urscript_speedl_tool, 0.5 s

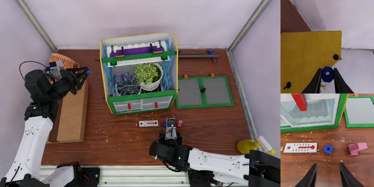R 126 823 181, -3 67 75, 100 0 4, 46. L -228 581 372, 62 23 75, 20 -97 12, 26. Camera 875, -1 91 42, 100 1 0

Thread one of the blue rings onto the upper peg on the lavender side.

speedl(in_tool([0.000, 0.000, 0.000, 0.00, 0.00, 0.00]), a=5) # right
rq_move(127) # right
speedl(in_tool([0.007, -0.007, 0.016, 0.02, 0.00, -0.02]), a=5) # left
rq_move(255) # left
